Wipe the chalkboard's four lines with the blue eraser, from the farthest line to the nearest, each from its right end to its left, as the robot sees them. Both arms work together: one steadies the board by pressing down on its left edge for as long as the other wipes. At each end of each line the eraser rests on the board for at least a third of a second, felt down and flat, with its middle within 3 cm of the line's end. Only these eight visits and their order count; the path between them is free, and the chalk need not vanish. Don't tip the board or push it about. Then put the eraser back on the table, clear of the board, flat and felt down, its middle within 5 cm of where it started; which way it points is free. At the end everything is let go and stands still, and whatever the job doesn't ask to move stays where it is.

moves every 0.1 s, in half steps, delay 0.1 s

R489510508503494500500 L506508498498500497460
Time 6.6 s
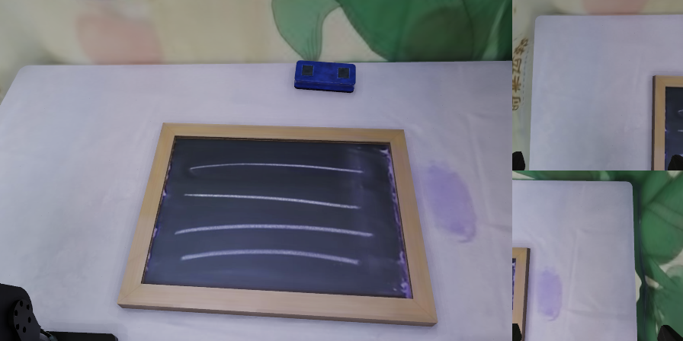C556 R595560332504587549600498495095 L418560339501587549600502495095

R477522516503490500500 L514518495495502494460
R459536532507482500500 L524534492491504487460
R447540546514476499500 L536544489490506483460
R445538554519474499500 L543544488490506480460
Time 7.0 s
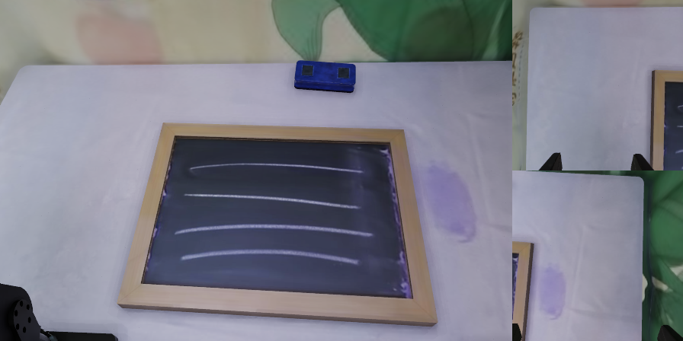C556 R591565334501588547600498501095 L419563338503589545600500494037

R444532560522474499500 L547544490491506477472
R442528567524472500500 L550542494491506474489
R438530567524470502500 L551546493492506471500
R454516553521476502500 L542532497495504476500
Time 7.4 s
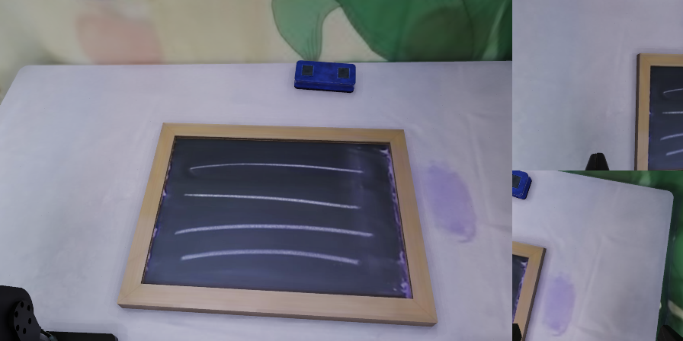C556 R583575340495587550599498514095 L424572336513592537599490492000

R454516553521476502500 L542530497495504476500
R448522557521474502500 L545532497495506476500
R436536561521468502500 L551544493491506474500
R450526551517474503500 L543534494494506477500
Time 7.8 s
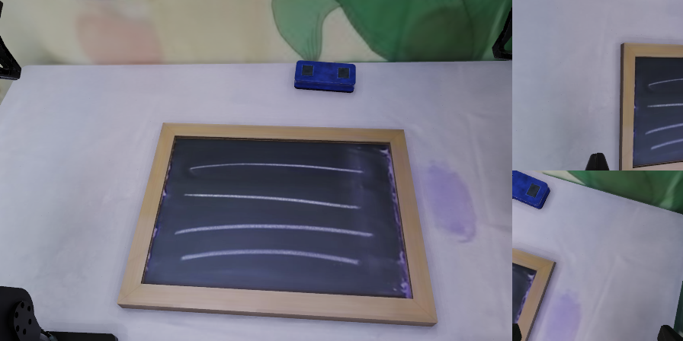C556 R576581345489583554597497525095 L429579334522592532598480490000

R450526553518476502500 L541532495494504477500
R445526557520474503500 L544534496495504476500
R433540561520468503500 L550546491490506473500
R447530550515474504500 L541532492494506477500
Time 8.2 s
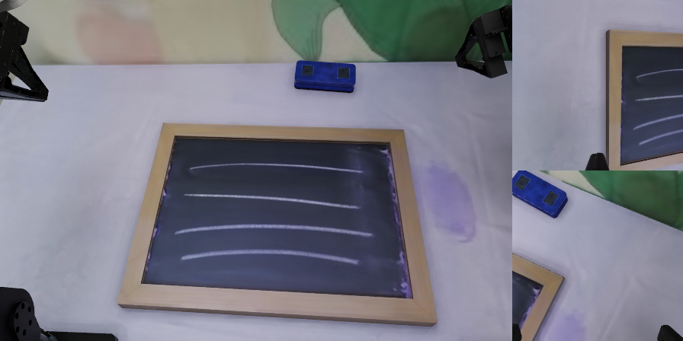C556 R569587351482581556593495536095 L434586333530592525595471490000

R449528552517474503500 L541530495494504477500
R443524554520472503500 L542536497492506476500
R432536559520468503500 L549550492487506472500
R444530545515474504500 L540538494490504475500
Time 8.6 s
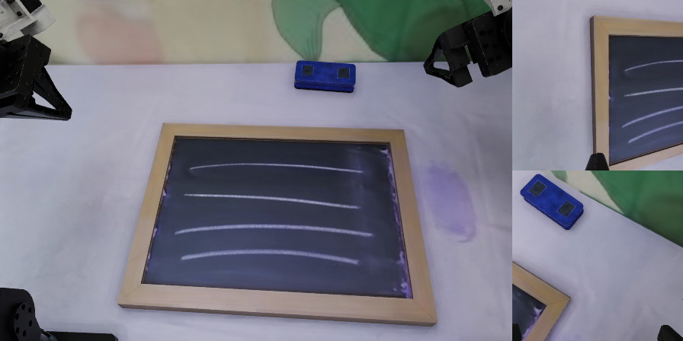C556 R562594357476579557588494546095 L439593331539590520592463489000

R445530547518474504500 L541538495490504475500
R440528550521472505500 L543540494491506474500
R431538558521466505500 L547552490486506471500
R443530544515472504500 L539540492488506477500
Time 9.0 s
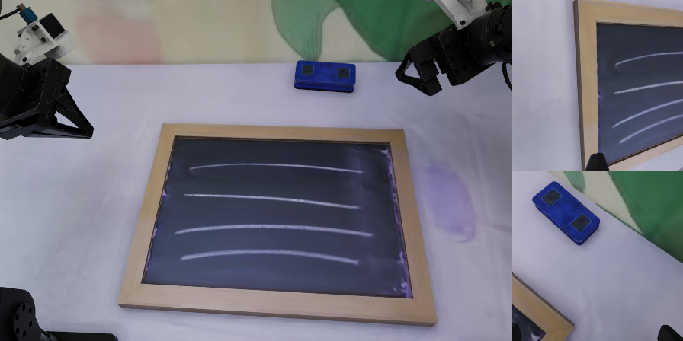C556 R553603364468576557582492557095 L444601329548587513587453490000

R444530545515472504500 L536538496490506475500
R440526546518470504500 L539538496491506474500
R430538553520466503500 L543552491486506471500
R443526544516472506500 L536540491490506475500
